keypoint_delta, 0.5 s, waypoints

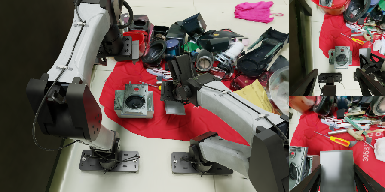R 99 601 471, -11 81 58, 99 14 0, 71. L -87 456 487, 8 96 28, 100 -8 -1, 92. Camera 705, -1 80 61, 100 2 0

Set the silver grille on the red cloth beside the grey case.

R504574496547505515518480509 L496491496488506509478488513
